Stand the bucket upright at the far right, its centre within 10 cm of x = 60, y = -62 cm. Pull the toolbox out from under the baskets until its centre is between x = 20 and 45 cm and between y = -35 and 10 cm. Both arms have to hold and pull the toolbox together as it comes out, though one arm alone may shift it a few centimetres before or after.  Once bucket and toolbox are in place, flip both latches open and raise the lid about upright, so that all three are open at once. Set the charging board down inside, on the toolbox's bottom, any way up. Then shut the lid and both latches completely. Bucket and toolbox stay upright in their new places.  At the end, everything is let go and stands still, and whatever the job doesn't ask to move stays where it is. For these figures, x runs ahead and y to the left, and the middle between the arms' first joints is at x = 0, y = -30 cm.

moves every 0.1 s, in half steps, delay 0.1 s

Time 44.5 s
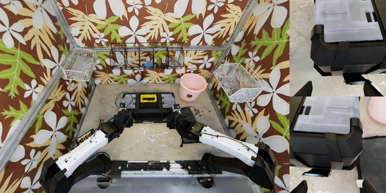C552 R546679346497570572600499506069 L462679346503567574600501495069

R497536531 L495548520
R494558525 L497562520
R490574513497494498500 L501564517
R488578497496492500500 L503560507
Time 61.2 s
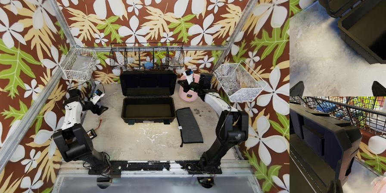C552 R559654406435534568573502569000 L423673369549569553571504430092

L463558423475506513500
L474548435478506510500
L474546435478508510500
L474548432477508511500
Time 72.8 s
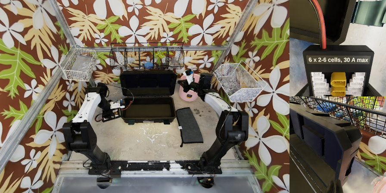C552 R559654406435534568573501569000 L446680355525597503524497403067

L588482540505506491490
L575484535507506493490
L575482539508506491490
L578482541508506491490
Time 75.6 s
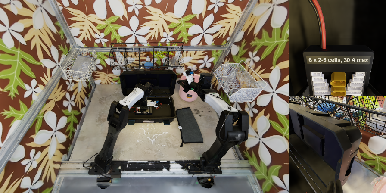C552 R559654406435534568573501569000 L500708377511599496501496400067

L511532516507500500490
L512522519508500498490
L510522514507500500490
L509522512
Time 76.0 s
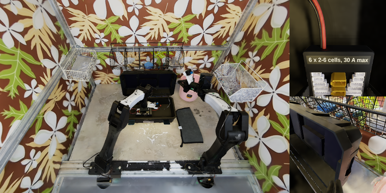C552 R559654406435534568573501569000 L500713378510599497501497400067

L512522512
L510518511
L510518511
L508516510
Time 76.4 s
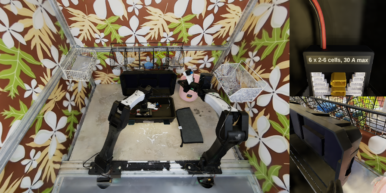C552 R559654406435534568573501569000 L500715378510600497501497400067

L508514510
L508510510
L508508510
L508506510
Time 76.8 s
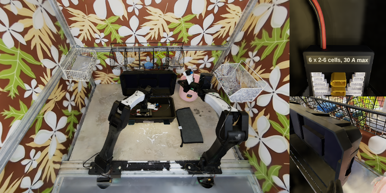C552 R559654406435534568573501569000 L500716378510600498501497400067

L508506510
L508506510
L508506510
L508506510
L508506510
L508506510
L508506510
L508504510
L506500509
L507500507
L506500506
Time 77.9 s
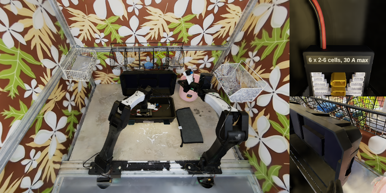C552 R559654406435534568573501569000 L500717378510600498501498400067

L505500508
L506500506
L504500505
L504500505
L504500505
L504500505
L504500505
L504500505
L504500505
L504500505
L504500505501500498514
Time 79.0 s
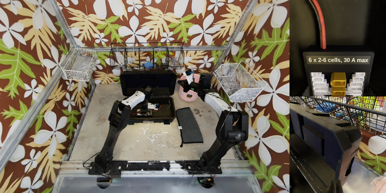C552 R559654406435534568573501569000 L501717378510600498501498400067

L504500505501500498514
L502500504501500498513
L502498504
L502496504
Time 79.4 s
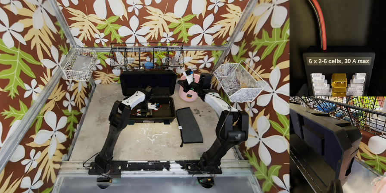C552 R559654406435534568573501569000 L501717379510599499501499400079

hold
L502480501500500496500
L502462501500500493500
L499418502501498484500
L497378501500498477500
L485344498502494466500
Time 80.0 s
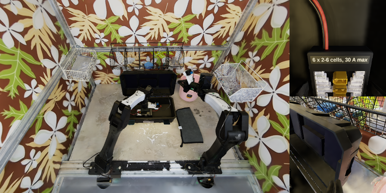C552 R559654406435534568573501569000 L502715379512599498501498400079

L482360498505494470500
L473348498505492465500
L462360497506490459500
L449364499508486453500
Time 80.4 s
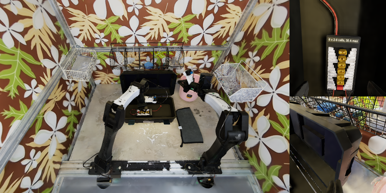C552 R559654406435534568573501569000 L498697381524597501507500400079

L433378506513482452500
L430394511518480452500
L456424510517486461500
L460438515519486462500
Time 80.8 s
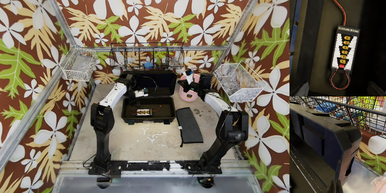C552 R559654406435534568573501569000 L485683382541591509520501402079

L456438522521484462500
L464442516518488467500
L452428524525482464500
L449424525527482460500
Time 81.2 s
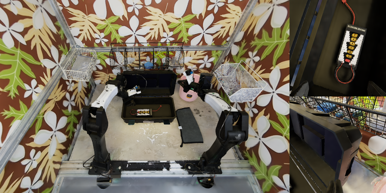C552 R559654406435534568573501569000 L476680385550585517530502405079

L460432515523486467500
L451428522525482466500
L449426525528482463500
L462434516523486467500
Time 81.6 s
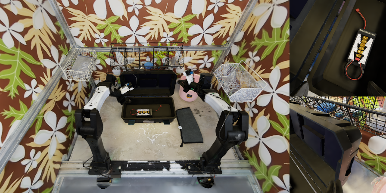C552 R559654406435534568573501569000 L466676388558576530541504409079

L449426522527482465500
L448422524529482464500
L460428515526486469500
L454420528530482467500
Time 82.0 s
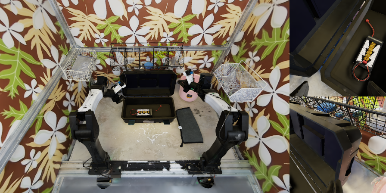C552 R559654406435534568573501569000 L456672391563566542553503415079

L458416538531482465500
L472426527528488470500
L473424535527486472500
L484428537526488474500
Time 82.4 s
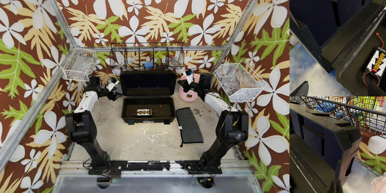C552 R559654406435534568573501569000 L448667396565554554563501422079

L486430541526488474500
L486440531523490479500
L486450527520492482500
L488460523517492484500
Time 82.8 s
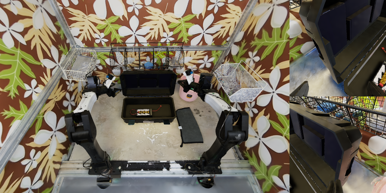C552 R559654406435534568573501569000 L446662402565543562569500428079

L490464524516494486500
L489470521515494488500
L488474519512496488500
L489478514510496492500
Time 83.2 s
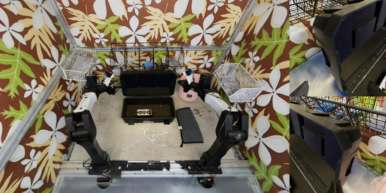C552 R559654406435534568573501569000 L445658405565537567572499431079

L489480514510496492500
L489478514511496493500
L489478514510498495500
L490482508511498497500
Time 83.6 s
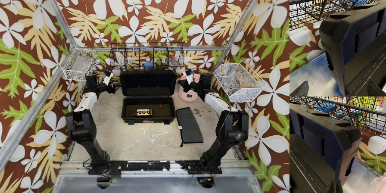C552 R559654406435534568573501569000 L445658407564534569574497432079

L490484505510500499500
L491480504510500499500
L490482501510500499500
L490482501510500499500
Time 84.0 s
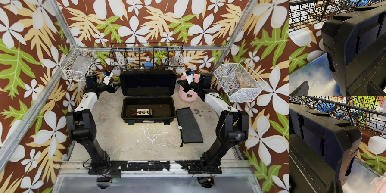C552 R559654406435534568573501569000 L444658408564533569574496433079

L490484501510500499500
L491484499509500501500
L491486499509500501500
L491486499509500501500
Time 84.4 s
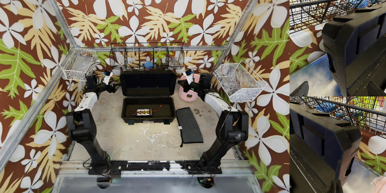C552 R559654406435534568573501569000 L444657408564532570574496433079

L491486499509500501500
L491486499509500501500
L491488499507500500500
L491486499509500501500
L492488497507502500500
L495490497506502501500
L495490497
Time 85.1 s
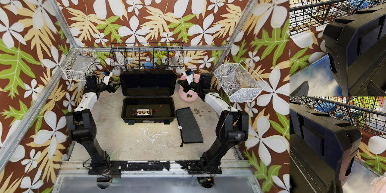C552 R559654406435534568573501569000 L444657409564531570575497433079

L496490495
L496490495
L495492497
L495490497
L496490495
L496490495
L495492497
L496490495
L496490495
L498490496504502500460
L496490495504502500460
L496490495504502500460
L496492495504502500460
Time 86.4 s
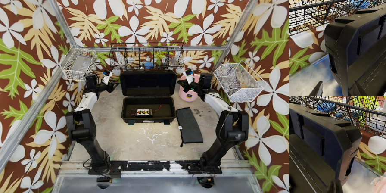C552 R559654406435534568573501569000 L444657409564531570575497433036

L498490496504502500468
L496490495504502500491
L495490497
L498490496
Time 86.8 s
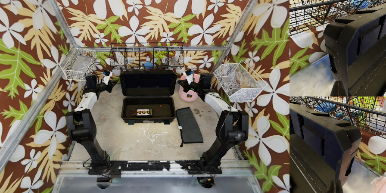C552 R559654406435534568573501569000 L444657409564531570575497433000

L496490495
R499500506 L497490501
R498502511 L499490506
R499500525 L503490518
R496500540 L507490530
R496502552 L512484541507502500500
R493508552 L515480544507500500500
R492512551 L521480546506500501500
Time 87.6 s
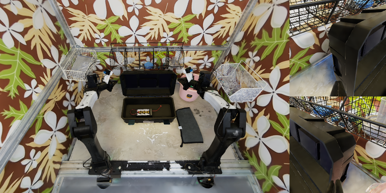C552 R559652411435533569573500569000 L444658413564532570574496433000

R489512552 L521478546506500501500
R476514539 L528480534506500501500
R460516527 L535486524
R435514502493490503500 L557486502504508498500
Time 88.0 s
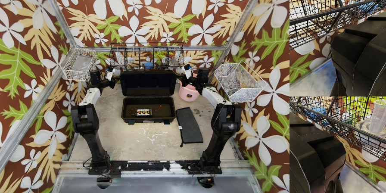C552 R558652418436532569573499568000 L448657419565531570574497433000

R420508486494482506500 L573478489505518496500
R431504483495480509500 L561474488508518495500
R405502467496468510500 L580470474507528493500
R380498451497456512500 L606468462507540488500
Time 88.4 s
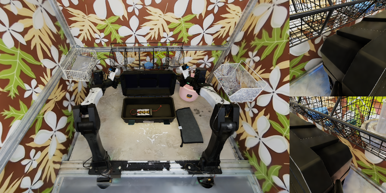C552 R556653419436533569573500568000 L452658419566532568573495432000

R380498451497456512500 L606468462507540488500
R384494437498456511500 L603464448509540489500
R386490425498456511500 L599460434508540491500
R390486397498458511500 L597456405508538491500
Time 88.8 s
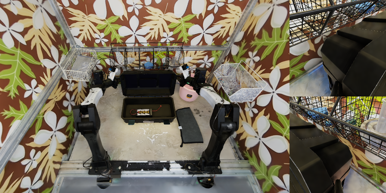C552 R556653419436533569574501568000 L452658419566531569573495432000

R390486397496458510500 L596456406508538491500
R394484378495458509500 L594456386505538491500
R396488403496458510500 L593460410505540491500
R395488411496458510500 L594462417504542490500
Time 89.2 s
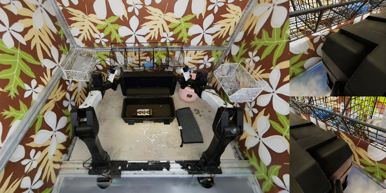C552 R556652411435533569573501568000 L452657413565531570574496433000

R398492402498458511500 L590468403505542489500
R403494379498458511500 L586470379506540490500
R403494383496458510500 L588470385505540489500
R404494396496460510500 L586472395504542490500
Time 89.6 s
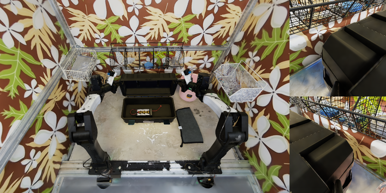C552 R555652404435532569573502568000 L452656405564530570575496433000

R408500394499460509500 L583480396504542490500
R412510373499460509500 L580490375506540490500
R415512372496460510500 L579492372506540490500
R417520376496460510500 L577500376506540490500
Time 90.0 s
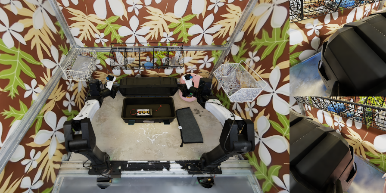C552 R555654394436533569573501568000 L452658395564531570575495434000

R418524381499460509500 L575506379506540490500
R421524388501460510500 L573508385506542490500
R424532392501462510500 L572516387506542490500
R425536397503462511500 L570522390508542491500
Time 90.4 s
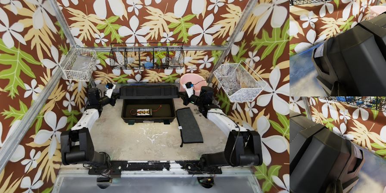C552 R555659381435534568573503568000 L452663383564531571575494434000

R426534400503462511500 L569522392508542491500
R427540405503462511500 L569530397508540491500
R430542412505462510500 L567534403509540489500
R429532421507462511500 L566526412512540488500
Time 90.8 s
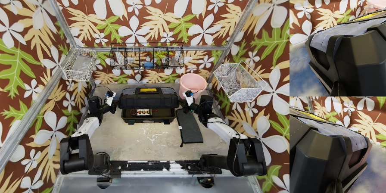C552 R555669372435536568573504568000 L452672374563532570576493435000

R430534426510462511500 L567528419512542488500
R432532432512464512500 L566528423516542489500
R433510442514464511500 L566506435518542490500
R433508449513462513500 L565508441516542489500
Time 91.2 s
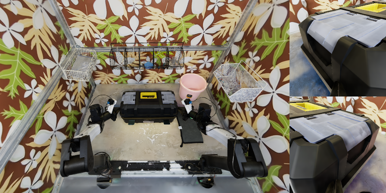C552 R555681365436538567574505567000 L452684366563534570576491436000

R432506453515462514500 L564506446516542489500
R432512453513460513500 L564512446516542489500
R434510455513460513500 L565512448515542488500
R433500456509460512500 L564502450512542488500
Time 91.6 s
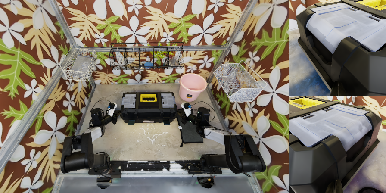C552 R555686363436535569574503567000 L452688365563531571576494435000

R434500455504462512500 L565500448505542489500
R449500464499472509500 L549498459501532494500
R465500476497482505500 L532498471501522498500
R481502488497490501500 L516498482502512501500
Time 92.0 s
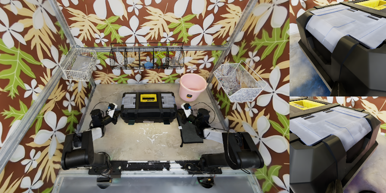C552 R555686364436532570574500567000 L452689365563529572576497435000

R497502498497500498500 L503498492501504503500
R497502498 L501498494
R507502493 L490494486
R517498487 L481488481503504502500
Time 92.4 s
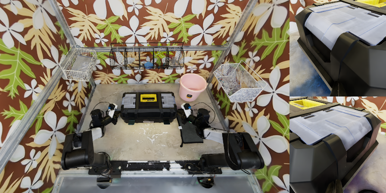C552 R555686363436533570574501567000 L452690364563530571576496435000

R521496485 L478482479505504503500
R515500483 L486480484507506504500
R509508482 L492482483508508503500
R508512479494496501500 L492482486508508503500
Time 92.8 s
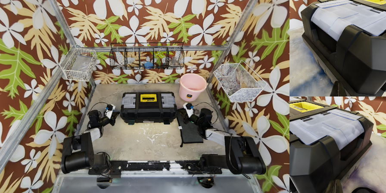C552 R558684363437532571574500567000 L448690362563532571576495435000

R511510479494496501500 L488480485508506503500
R513508480 L488476485510506504500
R506508483496496500500 L493474489511506502500
R504510482496496500500 L494476491511506502500
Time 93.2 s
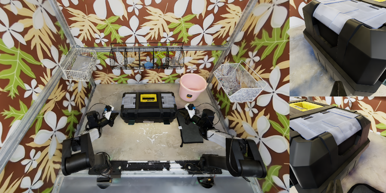C552 R561684361437532571575500567000 L446690361563532571576495435000

R504512482496496500500 L494478491511506502500
R502512485 L495478492510506504500
R500512488 L499476494510506504500
R496510488496496500500 L502476497511506505500
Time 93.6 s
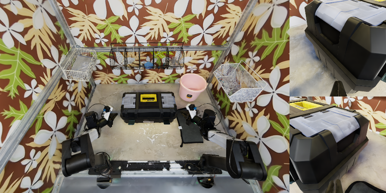C552 R562684360437532570574500567000 L445690360563532570576494435000

R497510489 L503474499512506503500
R497510489 L502474501512504503500
R498510492 L502474501512504503500
R498508492 L500474500512504503500
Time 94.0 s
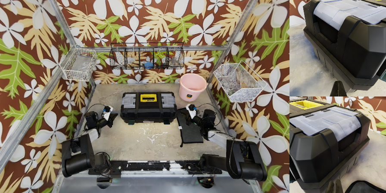C552 R562684360436533570574500567000 L445690359564532570575494434000

R498508492 L500474500512504503500
R498508492 L502474501512504503500
R498508492 L502474501512504503500
R498508492 L502474501512504503500
R498508492 L500474500512504503500
R498508492 L500474500512504503500
R498508492 L500476500512504503500
R497508493 L499480502510504504500
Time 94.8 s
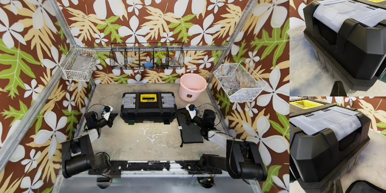C552 R562685360436533569574501568000 L445689359564532570575495434000

R499506494 L499482502510504504500
R499504497 L499482502510502504500
L499482502508502503500
L499482502508502503500
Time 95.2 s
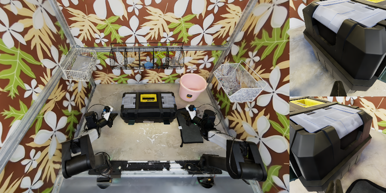C552 R562685359436534569573501568000 L445689359564531570575495434000

L499482502508502503500
L499482502508502503500
L499482502508502503500
L499486502508502503500
L499490502
L499496502
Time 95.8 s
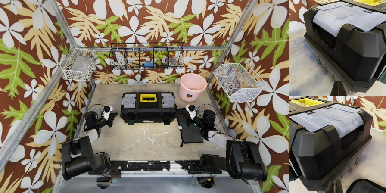C552 R561685359436534569573501568000 L445688359564530570574498433000

L499496502
R500502481497504498500 L501498484499496502500
R500506462493508496500 L500502465495492504500
R497510437488516493500 L505512439489484507500
R496518427483524489500 L507534420479478508500
